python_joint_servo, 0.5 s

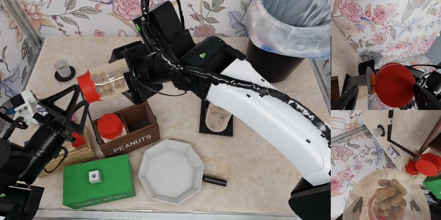R joints 47 111 117 -44 -15 103, 333 118 296, 32 73 -60, -61 -32 -72, 72. L joints -7 41 19 28 21 -81, 284 208 277, 88 -46 11, -19 -13 97, 83. Camera 3 -1 710, 51 3 -86, 3 -100 -2
right.servo_j([0.815, 1.946, 2.035, -0.769, -0.267, 1.806])
right.gripper.move(0.072)
left.servo_j([-0.123, 0.720, 0.328, 0.496, 0.370, -1.411])
left.gripper.move(0.083)

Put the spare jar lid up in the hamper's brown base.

right.servo_j([0.828, 1.950, 2.040, -0.787, -0.287, 1.796])
right.gripper.move(0.061)
left.servo_j([-0.144, 0.734, 0.354, 0.522, 0.383, -1.396])
left.gripper.move(0.044)
